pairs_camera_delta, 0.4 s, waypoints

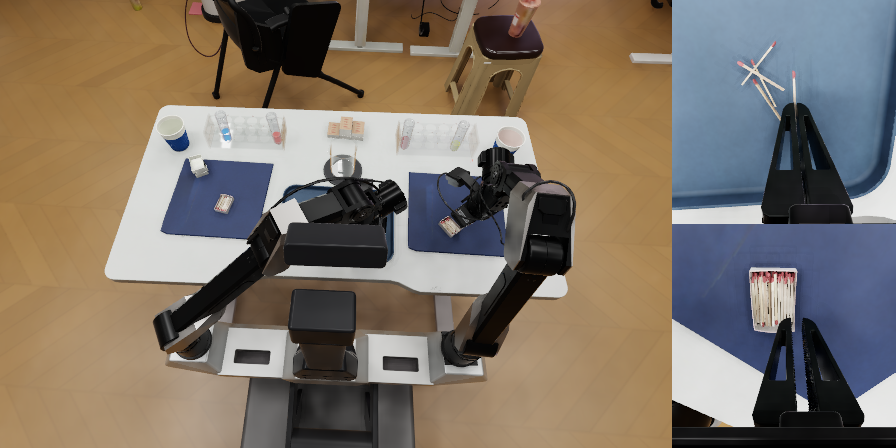R 321 -15 974, -13 29 95, 82 -50 27, 8. L 65 2 978, 7 5 100, 99 8 -8, 1. Camera 909, 1 -47 -88

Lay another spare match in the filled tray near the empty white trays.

R: position x=+10 y=-9 z=-10 rotation rx=+0.4 ry=-0.1 rz=-0.1 grip=-1 | L: position x=+0 y=+0 z=+0 rotation rx=-0.1 ry=+0.1 rz=+0.0 grip=-1
